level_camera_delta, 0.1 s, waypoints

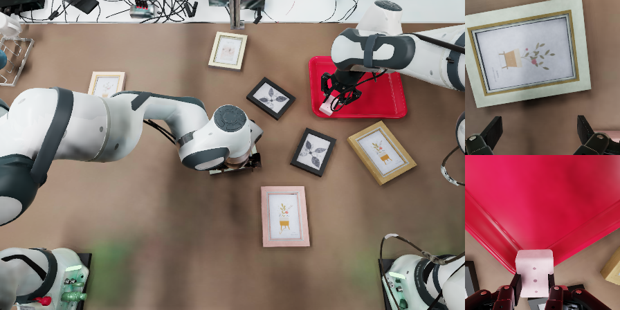R 316 897 542, -15 97 -20, 80 0 -60, 35. L -7 914 308, 4 100 0, 100 -4 5, 89. Camera 973, -2 93 37, 100 3 0

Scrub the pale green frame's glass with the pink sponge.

R580500540498479500466 L510520496499484505500
